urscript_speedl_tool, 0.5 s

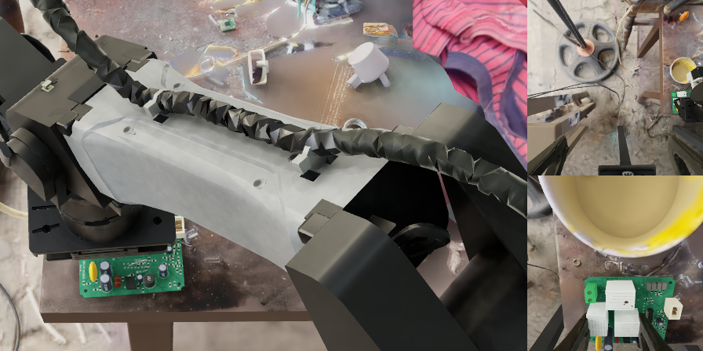R -58 683 278, 1 99 14, 99 -2 11, 45. L -292 407 264, -1 89 46, 100 -1 3, 93. Camera 712, 8 89 44, 100 -9 0

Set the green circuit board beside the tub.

speedl(in_tool([-0.001, 0.001, 0.000, -0.01, 0.00, 0.00]), a=5) # right
rq_move(156) # right
speedl(in_tool([0.000, 0.000, 0.000, 0.00, 0.00, 0.00]), a=5) # left
rq_move(0) # left
